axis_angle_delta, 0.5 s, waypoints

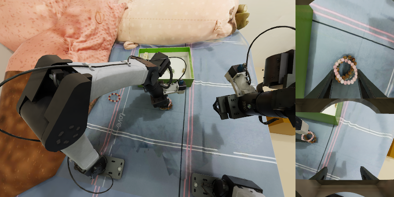R 266 -214 151, 36 14 -92, 33 -94 -1, 82. L 302 2 37, -2 -37 -93, -95 -27 13, 54. Camera 64 -5 565, 41 15 -90, 17 -98 -8

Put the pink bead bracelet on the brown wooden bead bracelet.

right position: 0.0 0.0 0.0; rotation: -0.71 0.32 -0.63 0.4; gripper: 8.2
left position: -0.1 0.0 -0.3; rotation: 0.64 0.77 0.01 0.8; gripper: 5.2
